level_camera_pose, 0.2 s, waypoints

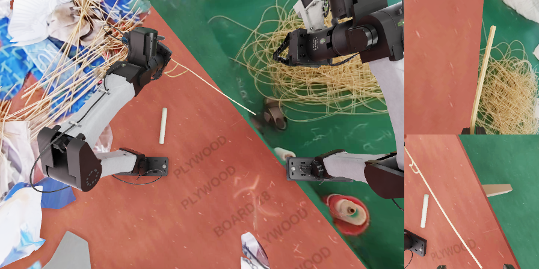R 136 537 265, -51 83 23, 86 49 13, 41. L -207 707 380, 10 76 64, 62 -55 56, 6. Camera 844, -11 98 15, 99 11 0
R534634316449583523586549513041 L448677345510576564562445556006

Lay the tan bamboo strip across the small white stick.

R522634315436576514577563511040 L447672342521569570556433549000
